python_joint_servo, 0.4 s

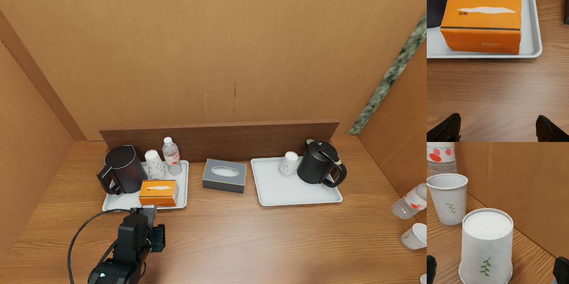R joints -112 115 37 47 -70 -33, 5 -637 87, 74 -65 -18, -65 -76 6, 85. L joints -10 33 28 -41 -8 -7, 216 233 153, 71 1 -70, 1 -100 0, 54. Camera -43 31 820, 69 0 -73, -2 -100 -2
right.servo_j([-1.961, 1.999, 0.642, 0.816, -1.213, -0.580])
right.gripper.move(0.085)
left.servo_j([-0.178, 0.575, 0.489, -0.707, -0.136, -0.129])
left.gripper.move(0.054)

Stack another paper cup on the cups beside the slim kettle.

right.servo_j([-1.958, 2.041, 0.625, 0.830, -1.216, -0.553])
